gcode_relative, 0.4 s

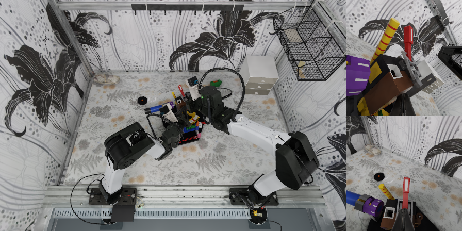R 390 -20 229, 77 50 -39, 54 -84 1, 3. L 366 -6 151, 95 -31 1, -23 -66 71, 0. Camera -125 39 903, 52 1 -86, 0 -100 -1

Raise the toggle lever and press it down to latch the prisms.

T1 G91 G1 X10.3 Y3.3 Z1.1 A-2.0 B3.5 C-0.4 S2.7
